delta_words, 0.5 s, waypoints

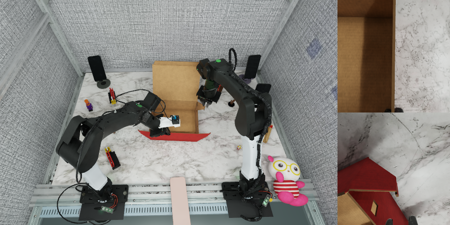R 183 737 531, 0 100 -1, 88 0 -47, 12. L -5 770 392, 60 80 -4, -5 -1 -100, 2. Camera 856, 0 84 55, 100 0 0

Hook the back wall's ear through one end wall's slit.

R right 1 down 1 away 1 ccw 10 open 1 L left 2 down 5 near 2 tipaway 1 cw 1 tipleft 1 close 2
